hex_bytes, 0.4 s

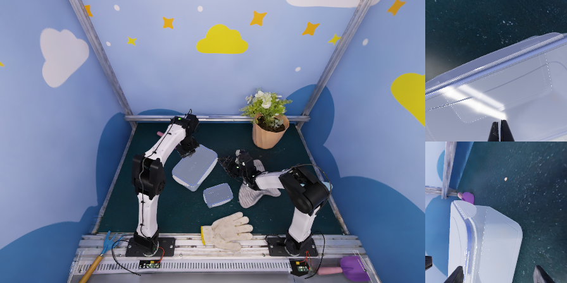R 65 803 508, -64 45 62, 48 86 -14, 59. L -107 742 516, 3 100 8, 82 -8 57, 0. Camera 876, 1 77 64, 100 -1 0

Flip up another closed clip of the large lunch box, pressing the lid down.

9A48319719C65088264E4815867858800800800FFF
